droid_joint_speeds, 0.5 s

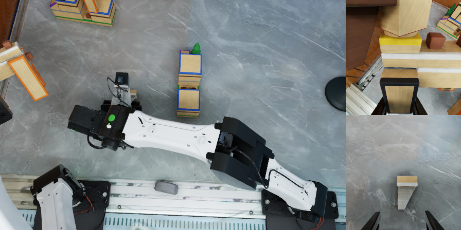R joints 75 140 119 -54 39 70, 242 178 55, 66 2 -75, 0 -100 -3, 52. L joints 36 42 68 -71 1 2, 153 415 281, 58 41 -71, 56 -83 -2, 31. Camera -30 42 792, 32 0 -95, 4 -100 1

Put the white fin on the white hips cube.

[0.00, -0.01, -0.03, 0.03, 0.01, -0.02, 0.45, -0.01, 0.00, 0.00, 0.00, 0.00, 0.00, 1.00]
